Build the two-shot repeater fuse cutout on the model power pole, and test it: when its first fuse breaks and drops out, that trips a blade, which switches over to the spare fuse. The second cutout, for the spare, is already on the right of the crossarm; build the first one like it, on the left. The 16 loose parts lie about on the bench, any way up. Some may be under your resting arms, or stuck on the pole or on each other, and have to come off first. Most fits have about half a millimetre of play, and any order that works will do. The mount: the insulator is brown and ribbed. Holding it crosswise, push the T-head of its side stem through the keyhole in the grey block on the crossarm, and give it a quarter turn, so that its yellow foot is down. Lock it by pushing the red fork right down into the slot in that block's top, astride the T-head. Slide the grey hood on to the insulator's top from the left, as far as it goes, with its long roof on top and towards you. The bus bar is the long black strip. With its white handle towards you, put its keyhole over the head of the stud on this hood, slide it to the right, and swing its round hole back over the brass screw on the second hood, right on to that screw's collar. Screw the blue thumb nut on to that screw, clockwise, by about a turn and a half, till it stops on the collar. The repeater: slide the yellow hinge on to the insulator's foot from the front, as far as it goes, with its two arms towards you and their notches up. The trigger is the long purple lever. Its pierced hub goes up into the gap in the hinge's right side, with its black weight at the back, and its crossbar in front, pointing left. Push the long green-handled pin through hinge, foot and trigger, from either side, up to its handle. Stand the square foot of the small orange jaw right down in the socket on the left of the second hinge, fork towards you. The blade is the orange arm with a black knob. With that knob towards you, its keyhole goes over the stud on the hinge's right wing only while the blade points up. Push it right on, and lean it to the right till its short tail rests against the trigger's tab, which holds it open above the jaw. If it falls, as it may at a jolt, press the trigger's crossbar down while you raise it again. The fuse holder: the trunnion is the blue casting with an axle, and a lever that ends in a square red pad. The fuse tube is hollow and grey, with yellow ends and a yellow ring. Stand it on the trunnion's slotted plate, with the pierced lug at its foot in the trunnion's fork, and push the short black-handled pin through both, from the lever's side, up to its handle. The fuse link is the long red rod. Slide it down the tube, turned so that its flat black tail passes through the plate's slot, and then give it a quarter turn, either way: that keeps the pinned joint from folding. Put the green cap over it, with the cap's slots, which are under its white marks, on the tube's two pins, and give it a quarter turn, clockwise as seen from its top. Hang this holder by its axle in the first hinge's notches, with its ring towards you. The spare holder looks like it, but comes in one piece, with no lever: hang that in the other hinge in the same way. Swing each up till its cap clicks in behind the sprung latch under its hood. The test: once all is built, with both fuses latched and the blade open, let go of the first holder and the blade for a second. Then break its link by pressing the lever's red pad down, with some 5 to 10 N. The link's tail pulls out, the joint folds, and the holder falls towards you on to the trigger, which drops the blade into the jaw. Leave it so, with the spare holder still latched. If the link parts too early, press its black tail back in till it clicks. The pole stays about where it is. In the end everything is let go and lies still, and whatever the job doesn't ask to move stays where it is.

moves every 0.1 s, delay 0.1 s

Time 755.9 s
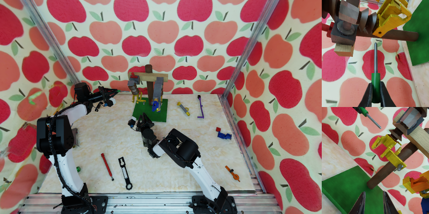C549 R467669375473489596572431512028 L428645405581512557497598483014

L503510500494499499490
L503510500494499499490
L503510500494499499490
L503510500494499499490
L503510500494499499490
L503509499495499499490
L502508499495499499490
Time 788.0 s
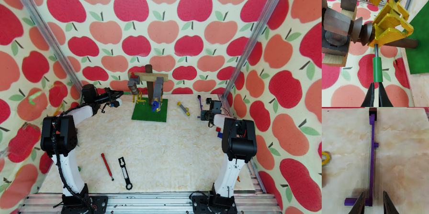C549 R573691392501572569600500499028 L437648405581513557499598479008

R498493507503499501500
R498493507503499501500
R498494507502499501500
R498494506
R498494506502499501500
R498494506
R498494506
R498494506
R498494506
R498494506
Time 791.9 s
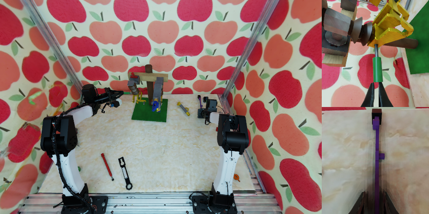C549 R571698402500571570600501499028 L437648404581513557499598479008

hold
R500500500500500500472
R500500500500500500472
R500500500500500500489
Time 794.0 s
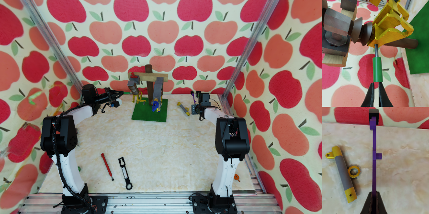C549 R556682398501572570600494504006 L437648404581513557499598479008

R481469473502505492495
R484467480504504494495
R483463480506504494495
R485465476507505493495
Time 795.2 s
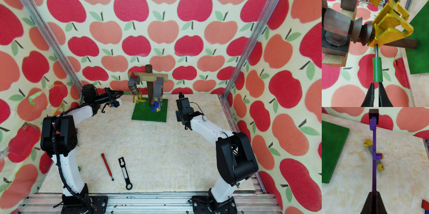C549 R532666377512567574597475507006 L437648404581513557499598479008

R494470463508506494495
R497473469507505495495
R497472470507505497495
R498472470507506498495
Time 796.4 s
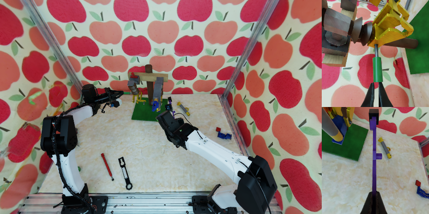C549 R515653348510563577595471511006 L437648404581513557499598479008

R499471461502506507495
R501473469503505507495
R503480469499507509495
R504489466495509511495
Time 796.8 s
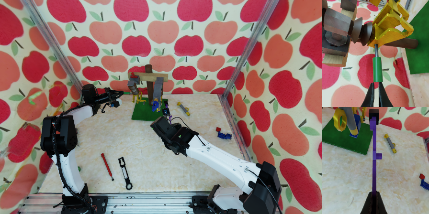C549 R510649339505566575597477513006 L437648404581513557499598479008

R503492466494509511495
R497496467491509515495
R498500471488511517495
R494496473488513520495
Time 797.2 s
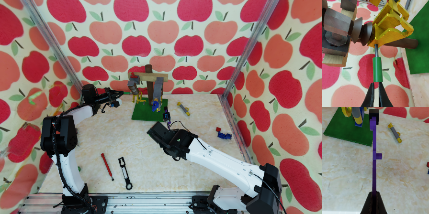C549 R507650329501574567599490508006 L437648404581513557499598479008

R489492473488513522495
R484486473488514523495
R483482475488514524495
R483478476489514524495
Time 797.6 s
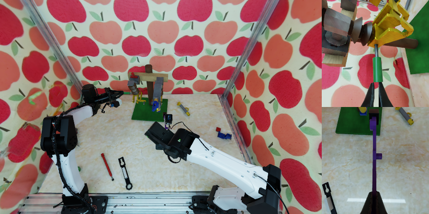C549 R500646321489581558599514498006 L437648404581513557499598479008

R483475476489514523495
R483471475490514523495
R483466476490514523495
R479470480491515522495
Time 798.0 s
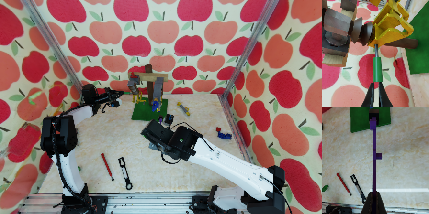C549 R492637314474582551592538486006 L437648404581513557499598479008

R474473485491516521495
R482485491493513514495
R482500502497513508495
R481510512502513503495
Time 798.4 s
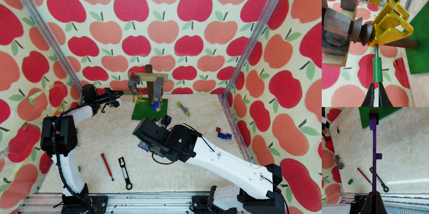C549 R483632311466581547582550472006 L437648404581513557499598479008

R473514519505513501495
R480506519507511501495
R483505522510512501495
R485504524513512500495
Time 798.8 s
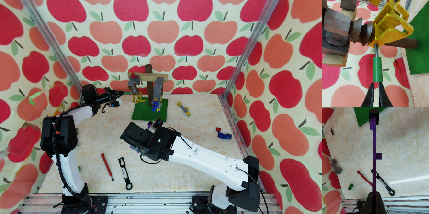C549 R474641313471583548580548465006 L437648404581513557499598479008

R480510527514512499495
R485508523512510498495
R486509525513509498495
R485506527515509499495
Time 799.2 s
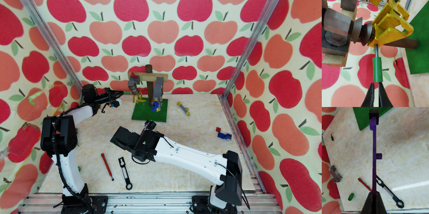C549 R467648318477581554580548463006 L437648404581513557499598479008

R480509530517509499495
R486506525514508499495
R487507526514507498495
R488505530515506498495
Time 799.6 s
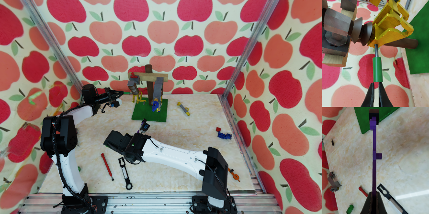C549 R459656323481577561579549464006 L437648404581513557499598479008

R484508535517506498495
R490506529515505497495
R491507531515504496495
R491505534516504496495
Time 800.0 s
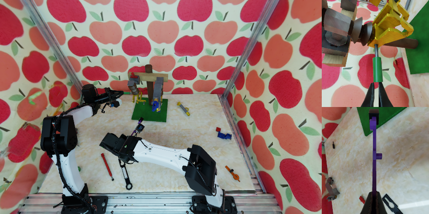C549 R453664329483572567579550466006 L437648404581513557499598479008

R488508539518503496495
R494505534516504496495
R498505537516503495495
R498502541516503495495
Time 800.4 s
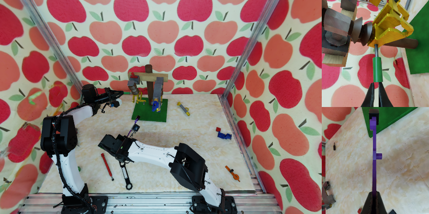C549 R447672336484566573581551472006 L437648404581513557499598479008

R496505547518503494495
R500503540515503494495
R502504540516502493495
R503501542517502492495
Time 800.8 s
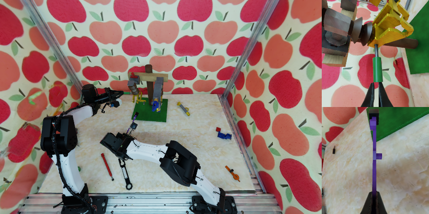C549 R444679345485560578584550478006 L437648404581513557499598479008

R502503548519502491495
R505501541516503492495
R509498542518503490495
R511492545520502488495
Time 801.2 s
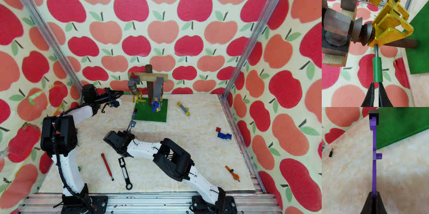C549 R442686355487553584588546485006 L437648404581513557499598479008

R511487542520502489495
R517489545521503486495
R522488547522504483495
R527487547524506480495
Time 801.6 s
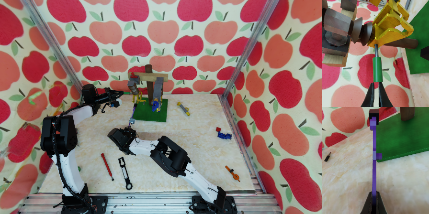C549 R443688365489542590592539494006 L437648404581513557499598479008

R533488545524507478495
R538487541522509477495
R541487536521511477495
R534487525516510483495
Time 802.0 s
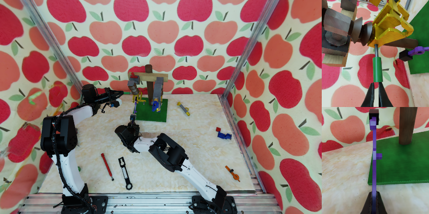C549 R451689379498523597598518498006 L437648404581513557499598479008

R534489519513510485495
R532490514511510486495
R532491513510510487495
R531494512508510489495
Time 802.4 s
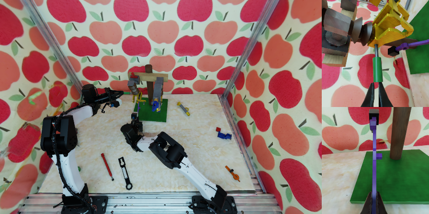C549 R456688384505512599600504495006 L437648404581513557499598479008

R524487504505508493495
R516478496504506496495
R510478494503505499495
R508475496503505501495
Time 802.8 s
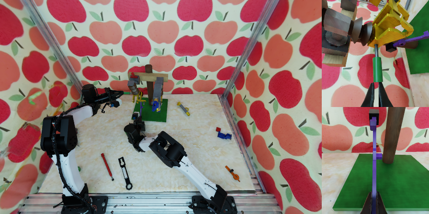C549 R461690384510510599599495491006 L437648404581513557499598479008

R507472499504504503495
R506472499504504503495
R505472499504503503495
R505472499504503504495
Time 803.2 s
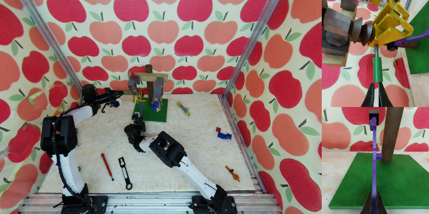C549 R461690384510509599599494490006 L437648404581513557499598479008

R505472499504503504495
R505472499504503504495
R505472499504503504495
R505472499504503504495
R505472499504503504495
R505472499504503504495
R504473499504503504495
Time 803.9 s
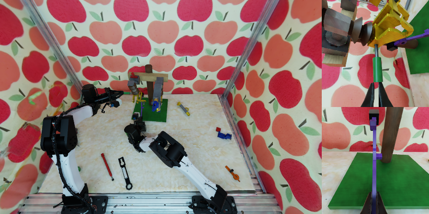C549 R462689384511509599599494490006 L437648404581513557499598479008

R503479500504502504495
R502490500502501502495
hold
R501504499
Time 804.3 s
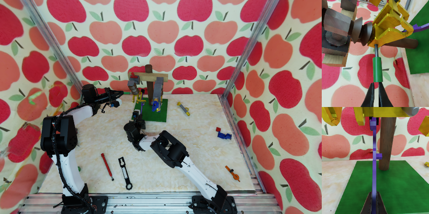C549 R462681384513506599599499487006 L437648404581513557499598479008

R501504499
R501504499
R501504499
R501503500
R500503500
R500502500
R500502500
R500502500
R500498498
R499493497
R499489495
R498484494
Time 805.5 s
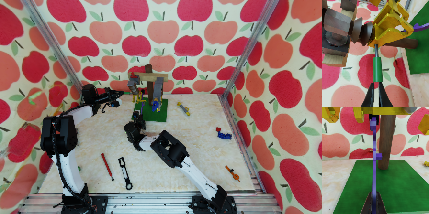C549 R462681384513506599599498487006 L437648404581513557499598479008

R499485494
R499488495
R500495497
R501501498499500497495
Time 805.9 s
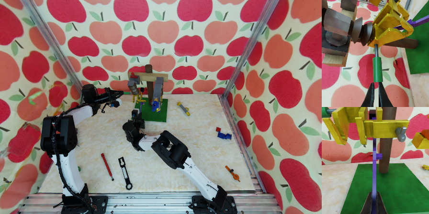C549 R462675382512505599599500488006 L437648404581513557499598479008

R501504499498500497495
R501504499
R500502499
R500502499
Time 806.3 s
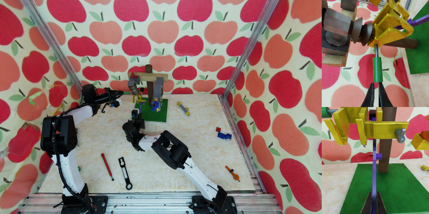C549 R462676382513505599599498487006 L437648404581513557499598479008

R500502499
hold
R500502499
hold
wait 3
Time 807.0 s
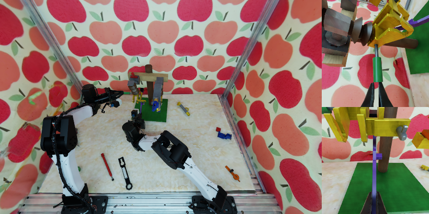C549 R462676382513506599599497488006 L437648404581513557499598479008

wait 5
R500499499501501500495
hold
hold
hold
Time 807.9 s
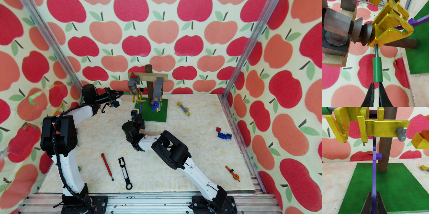C549 R462676381513506599599497487006 L437648404581513557499598479008

hold
hold
hold
hold
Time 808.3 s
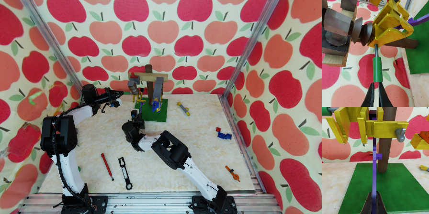C549 R462676381513506599599497487006 L437648404581513557499598479008

hold
hold
hold
R500502501
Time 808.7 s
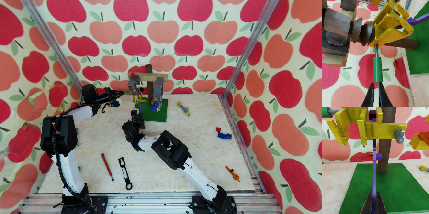C549 R462675381514505599599497487006 L437648404581513557499598479008

R501502501498499500495
R502501502497499500495
R502501502497499500495
R501500502497499500495
hold
R500497501
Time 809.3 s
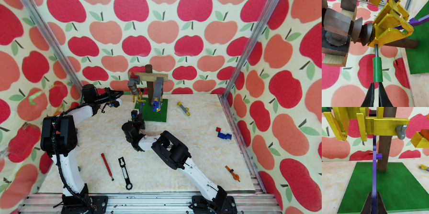C549 R462677381514507599599496486006 L437648404581513557499598479008

R499496501
R499495501
R499495501
R500495502
R500495502
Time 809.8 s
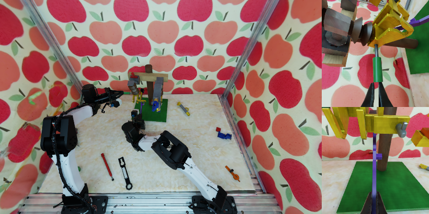C549 R462677381514507599599496487006 L437648404581513557499598479008

R499495501
R499497501
hold
R499498501
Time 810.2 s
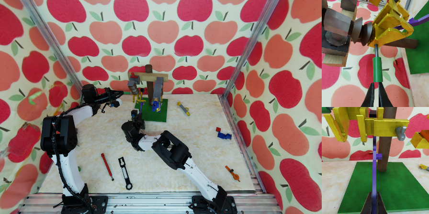C549 R462676381513508599599496487006 L437648404581513557499598479008

R499498501
R499498501
R499498501
R499498501
R499498501
R500498501
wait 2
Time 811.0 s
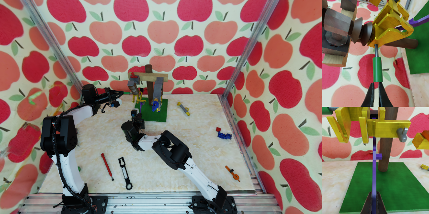C549 R462676381512508599599497488006 L437648404581513557499598479008

hold
hold
hold
R501500500
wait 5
R501499500500501499495
R501498500501501498495
R501497500
R500496499502501497495
R499496498502501497495
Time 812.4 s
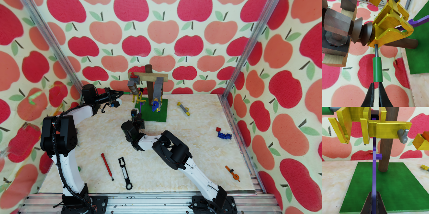C549 R462676381512508599599495488006 L437648404581513557499598479008

R499493497502502499495
R499492496
R500493496
R500493497
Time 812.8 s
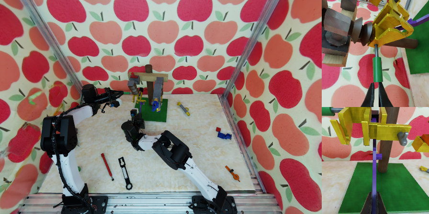C549 R462675381513507599599494488006 L437648404581513557499598479008

R500494498
R500496498
R499497498
R499497498
R499497498
R499497498
R499497498
R499497498
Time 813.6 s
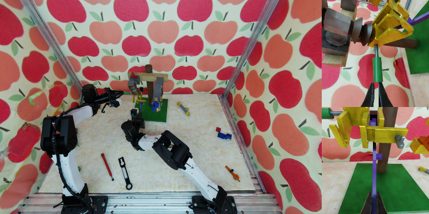C549 R462674381514507599599495487006 L437648404581513557499598479008

R498497498
R498497499
R498497499
R498497499
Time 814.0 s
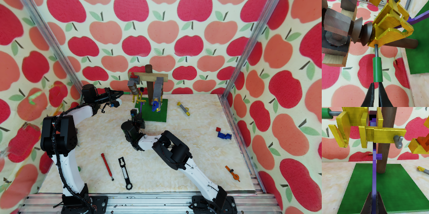C549 R463674381515507599599494486006 L437648404581513557499598479008

R499498501
R500499503502500502495
R498498502503499502495
R496497500503499502495
R496498499502499502495
R497499499
R498500499
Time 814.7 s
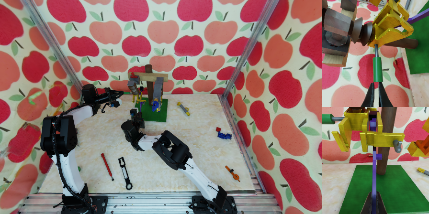C549 R462673381514505599599495486006 L437648404581513557499598479008

R498500499
R498500499
R498501499
R498501499
R498501500
R498501500
R498501500
R498501500
R498501500
R498501500
R498501500
R498501500
R499502500
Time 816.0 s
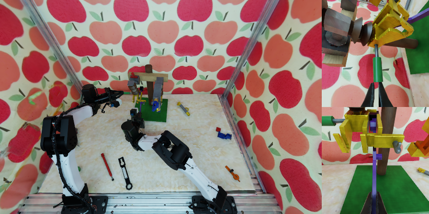C549 R462672381514505599599496486006 L437648404581513557499598479008

R499502500
R499500499
R499498498
R499497497
R500495496500501499495
R501495497
R501495498
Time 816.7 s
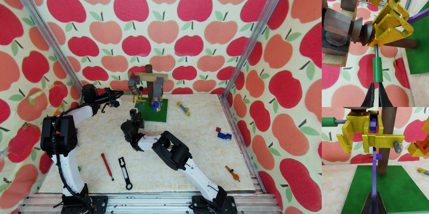C549 R461672380514504599599496486006 L437648404581513557499598479008

R501495499
R501495499
R501495500
R501495500
R501495500
R501495500
R501495500
R501495500
R501495500
R501496500
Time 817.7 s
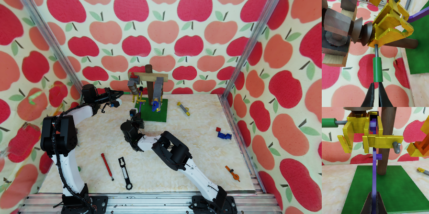C549 R462671380514504599599496486006 L437648404581513557499598479008

hold
hold
R500502500
R500502500
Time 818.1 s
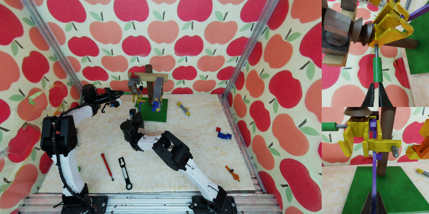C549 R462670380515504599599496486006 L437648404581513557499598479008

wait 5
L501501500
L502501499
L505501499
L508501499
L510501499
L513500498
L512500498
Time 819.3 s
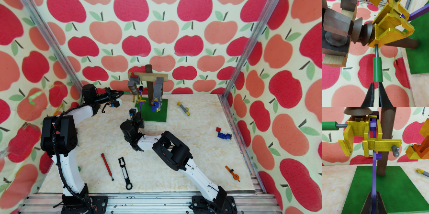C549 R462671380515504599599495486006 L437648405581513557499598479008

L510500498
L506499499
R500502500 L503499499
R500502500 L502499500
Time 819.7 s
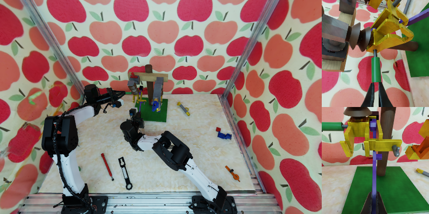C549 R462670380515504599599496485006 L439648404582513556499598479008

R500502500 L502499500
R500502500 L502498500
R500502500 L502498500
R500502500 L502498500
R500502500 L502498500
R500502500 L501498500
R500502500 L501498499
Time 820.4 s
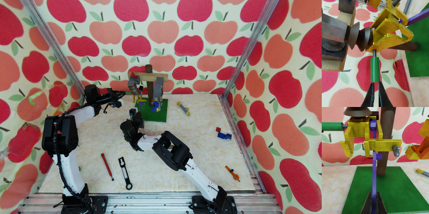C549 R462670380515504599599496485006 L440649404581513557499598478008

R500502500 L501497499
R500502500 L501497499
R500502500 L501497499
R500502500 L501497499
L501497499
R500501499 L501497499
R500501499500500500535 L501497499
R500501499500500500535 L501497499
